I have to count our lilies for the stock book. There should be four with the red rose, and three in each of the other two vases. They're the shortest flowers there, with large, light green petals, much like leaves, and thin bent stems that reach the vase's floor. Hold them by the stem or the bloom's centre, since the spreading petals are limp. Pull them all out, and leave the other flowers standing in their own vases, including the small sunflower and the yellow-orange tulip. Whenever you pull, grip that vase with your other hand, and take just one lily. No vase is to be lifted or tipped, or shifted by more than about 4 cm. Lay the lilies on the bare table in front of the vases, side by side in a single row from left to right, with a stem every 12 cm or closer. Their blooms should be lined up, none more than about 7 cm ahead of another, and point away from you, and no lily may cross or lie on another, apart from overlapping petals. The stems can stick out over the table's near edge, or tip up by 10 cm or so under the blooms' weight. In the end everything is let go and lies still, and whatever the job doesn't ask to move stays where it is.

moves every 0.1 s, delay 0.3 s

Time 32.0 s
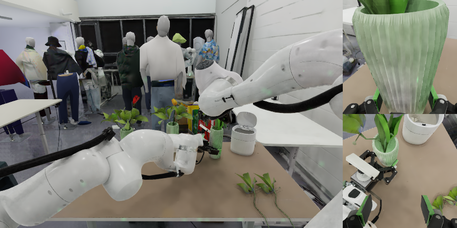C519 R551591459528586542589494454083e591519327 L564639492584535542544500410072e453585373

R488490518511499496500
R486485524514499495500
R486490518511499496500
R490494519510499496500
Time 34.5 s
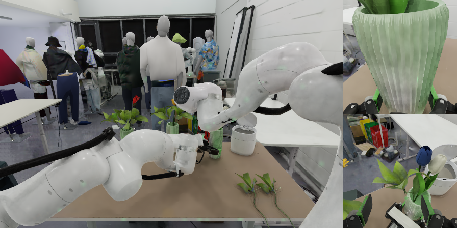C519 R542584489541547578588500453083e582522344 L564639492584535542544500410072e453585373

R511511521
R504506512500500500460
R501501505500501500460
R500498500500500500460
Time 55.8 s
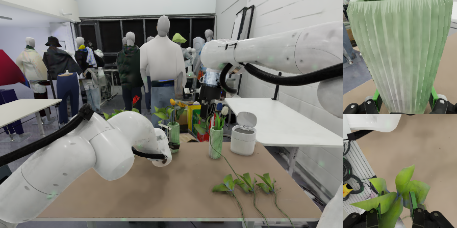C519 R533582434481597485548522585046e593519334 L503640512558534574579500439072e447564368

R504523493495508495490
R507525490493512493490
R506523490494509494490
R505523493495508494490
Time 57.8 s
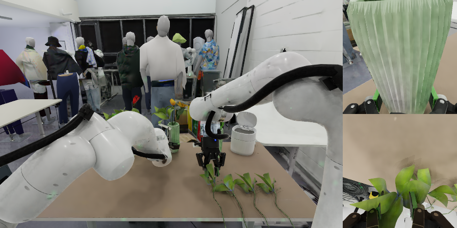C519 R541634419499588453594517529046e580524349 L503640512558534574579500439072e447564368

R501509500
R500506500
R500505501
R501506500
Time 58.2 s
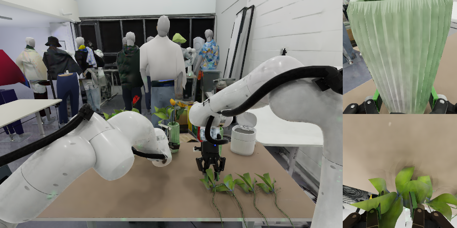C519 R541639419499588452595516528046e579525351 L503640512558534574579500439072e447564368

R501508500
R500508500
R500504500500500500518
R501502500500500500518
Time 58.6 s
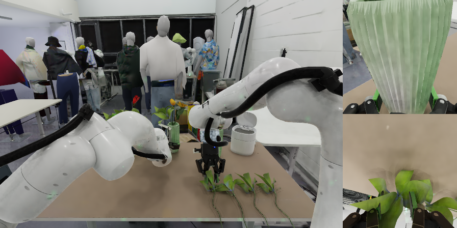C519 R541642419500588452595516527046e578526352 L503640512558534574579500439072e447564368

R501501500500501500518
R501501500500501500511
hold
hold
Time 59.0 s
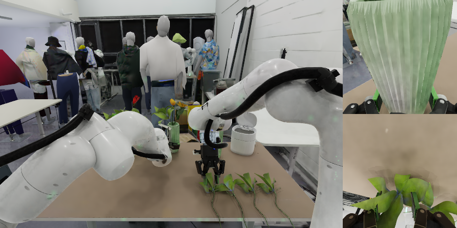C519 R541643419500588452595515527056e578526353 L503640512558534574579500439072e447564368

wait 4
R500479506
R499458512501499501500
R497449518504498503520
R495459519507497504520
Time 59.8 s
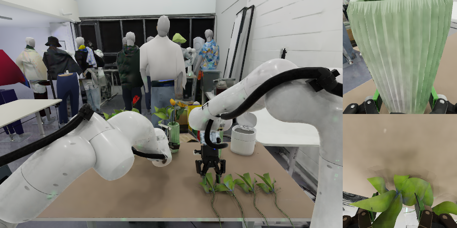C519 R541642419499588452595516527063e578526352 L503640512558534574579500439072e447564368

R492471521510496506517
R490471524512495507507
R490472526514495509500
R489475526515495509500
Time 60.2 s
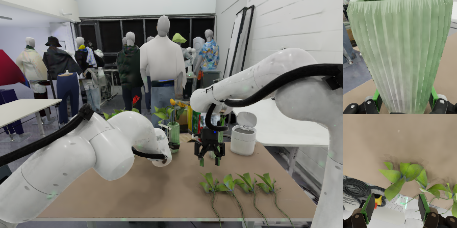C519 R539624427495591459593519531080e582523348 L503640512558534574579500439072e447564368

R487477526515495510500
R486476525515494510500
R487476526515494510500
R487477526515494510500
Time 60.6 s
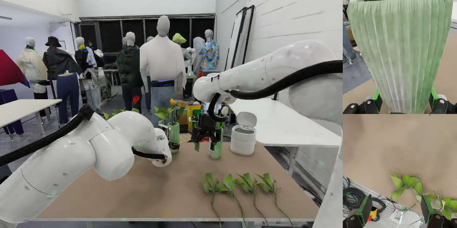C519 R534612438485597479588523542083e586521343 L503640512558534574579500439072e447564368

R486479526515495510500
R486480526515495510500
R486481525515494510500
R487481526515494511500
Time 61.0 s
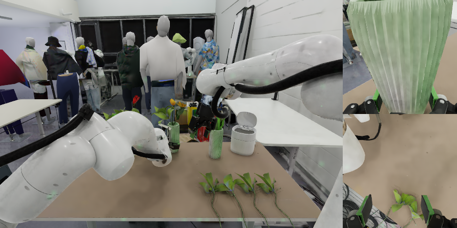C519 R528601450471596500580524555083e589520339 L503640512558534574579500439072e447564368

R487483526515494511500
R487484526515494510500
R485485526515495510500
R485484527515495511500
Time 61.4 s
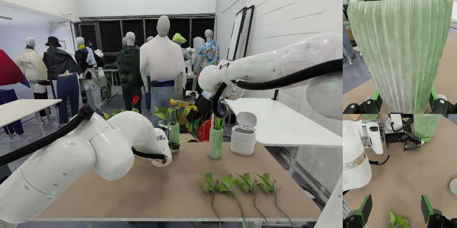C519 R522592461456588518571521567083e590520337 L503640512558534574579500439072e447564368

R485485528516494511500
R485485528516494510500
R481488527515494510500
R481493524513495509500
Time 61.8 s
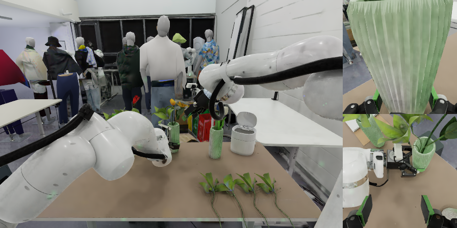C519 R517585472442574533563515576083e589520339 L503640512558534574579500439072e447564368

R486496518509497506500
R488500513506498504500
R487501509505498503500
R488504509505498503500
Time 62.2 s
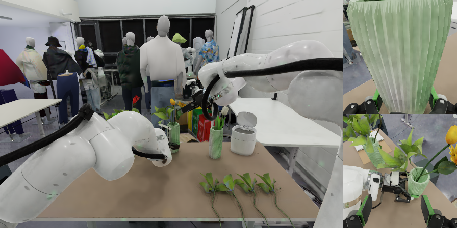C519 R510581482431559542556506583083e585522344 L503640512558534574579500439072e447564368

R491504508504499502500
R493501507503499502500
R493501506503499502500
R493502506503499502500
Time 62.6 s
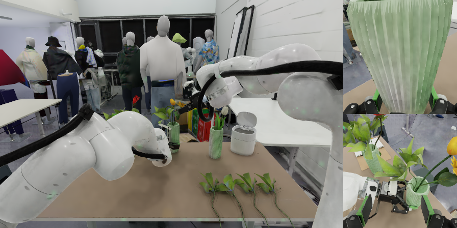C519 R506582486427552544553503585083e582523347 L503640512558534574579500439072e447564368

R493503506503499502500
R494502506502499501500
R495500504
R498500502
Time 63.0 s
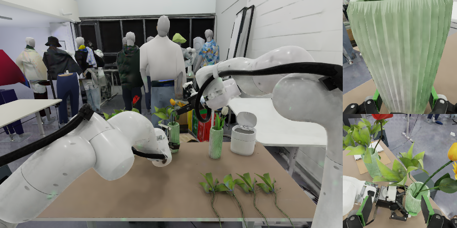C519 R503582488425549545552501585083e580524349 L503640512558534574579500439072e447564368

hold
hold
hold
hold
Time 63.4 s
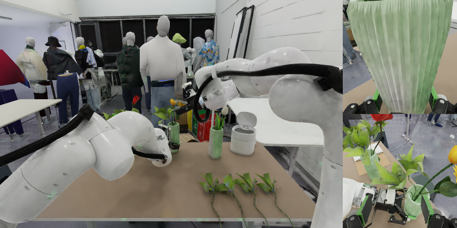C519 R502583489425548545552500586083e578525351 L503640512558534574579500439072e447564368

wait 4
R488508505
R477516511
R481513510
R484509510
R483506509
R478513512
R481515514
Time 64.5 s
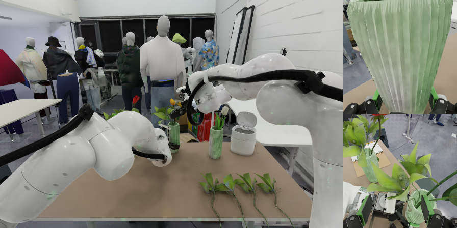C519 R495588492425548545551500586083e573529356 L503640512558534574579500439072e447564368

R491503507501500501460
R497498501501500501460
R500499499500500500460
R499501499500500500460
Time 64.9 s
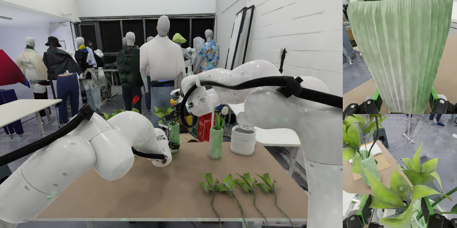C519 R488593496425548545551500586082e569532361 L503640512558534574579500439072e447564368

R500501500500500500460
R499501500500500500460
R498486499500500500460
R497471498500500500460
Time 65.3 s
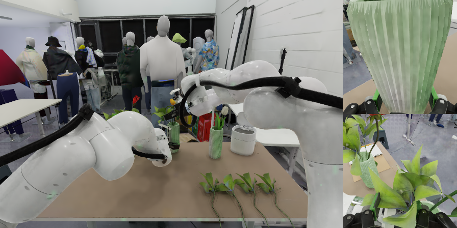C519 R487592497424547545551500586056e569533361 L503640512558534574579500439072e447564368

R495455496
R494452495
R492451494
R491449493
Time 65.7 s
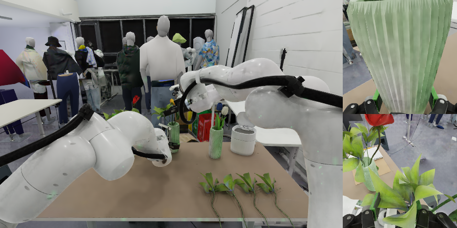C519 R486584497424546545551500586056e570532360 L503640512558534574579500439072e447564368

R491448491
R491449491
R491450492
R491449493
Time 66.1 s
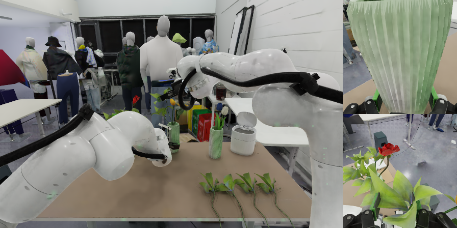C519 R482562494424546545551500586056e572529356 L503640512558534574579500439072e447564368

R495471496
R499493499
R501506502
hold
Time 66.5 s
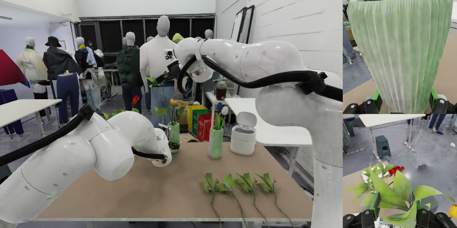C519 R479541491424546545551500586056e572528354 L503640512558534574579500439072e447564368

R499497499
hold
hold
hold
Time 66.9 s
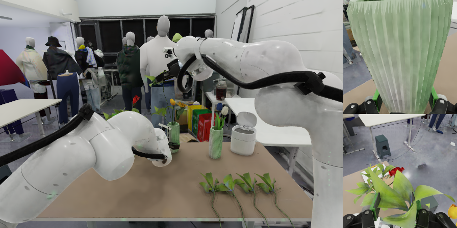C519 R479541491424547545551500586056e572528354 L503640512558534574579500439072e447564368

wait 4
R505493488496502497490
R510486476492504494490
R514481467490504492490
R510490481494502495490
R510498483494503494490
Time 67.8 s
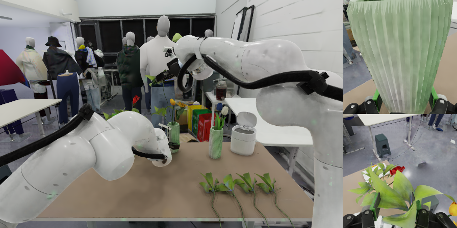C519 R479541490425548545552501585056e573528354 L503640512558534574579500439072e447564368

R510500476491505492490
R512493470490504491490
R514498471490504492490
R514510474489505491490
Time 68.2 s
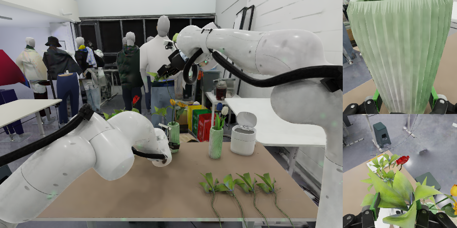C519 R484535478433561542557507582056e578524347 L503640512558534574579500439072e447564368

R509510476492504492490
R510511476492504493490
R512519477491505493490
R511522476491504492490
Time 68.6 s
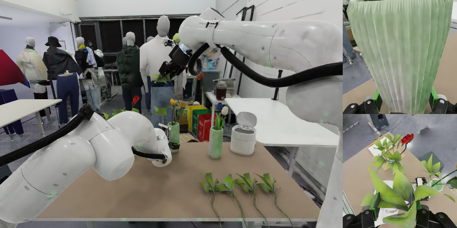C519 R489536465443574535563512577056e582522342 L503640512558534574579500439072e447564368

R510520476492504493490
R512522476491505492490
R511524476491505492490
R510524477491505493490
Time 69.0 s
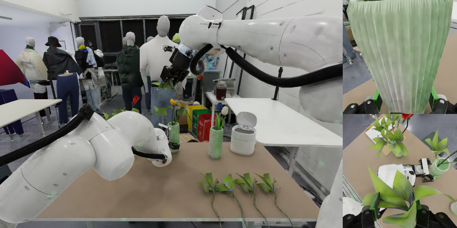C519 R493543455453584527569516571056e585521339 L503640512558534574579500439072e447564368

R511525479491506493490
R511525480492506493490
R509526482493507494490
R509528483493508494490
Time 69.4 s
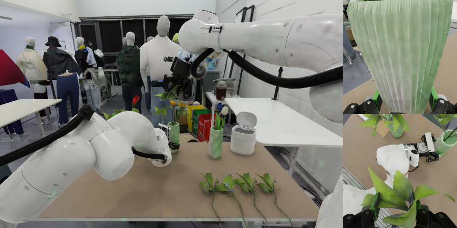C519 R497554445463591518576518563056e587520336 L503640512558534574579500439072e447564368

R510528484494507494490
R509527487494508495490
R509529488494510495490
R509531489495510495490
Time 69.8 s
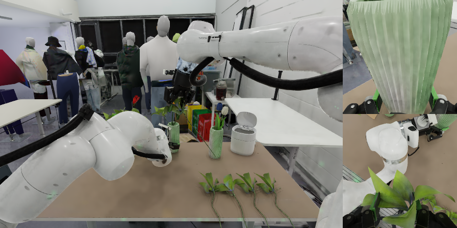C519 R501565437473596510583518552056e588519334 L503640512558534574579500439072e447564368

R507531489495510495490
R508530490495511496490
R508530491496510496490
R507531491496510495490
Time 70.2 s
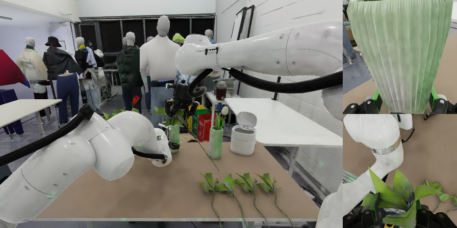C519 R504578432481598504591516538056e589519333 L503640512558534574579500439072e447564368

R508532489495511495490
R508531491495510496490
R507531492496510496490
R506531491495511496490
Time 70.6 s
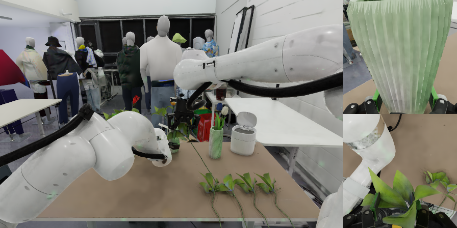C519 R507592427487599498597513522056e589519333 L503640512558534574579500439072e447564368

R506531491495510495490
R506531492495510496490
R506531491495511496490
R506531491495510496490
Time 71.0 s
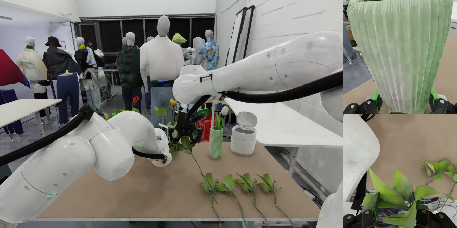C519 R510605422493599492600508506056e588519333 L503640512558534574579500439072e447564368

R505531493495509496490
R503533495495510496490
R503532496496509496490
R502532497497508497490
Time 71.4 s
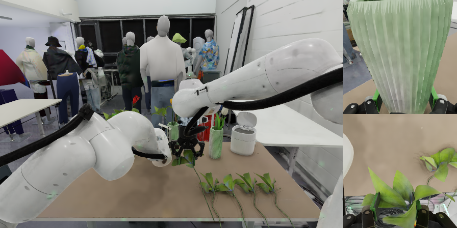C519 R513619418497599485599501490056e585520336 L503640512558534574579500439072e447564368

R502532497497508498490
R502530498496506498490
R501526500498504498490
R498519501
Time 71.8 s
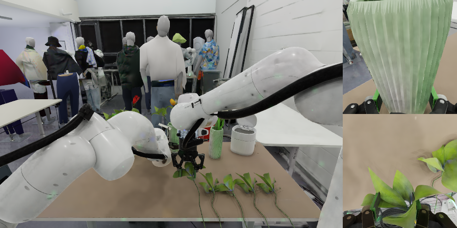C519 R515632415500598479597495477056e581521340 L503640512558534574579500439072e447564368

R499516501500501500490
R500513501499501500490
R500511502
R499508501499501499490
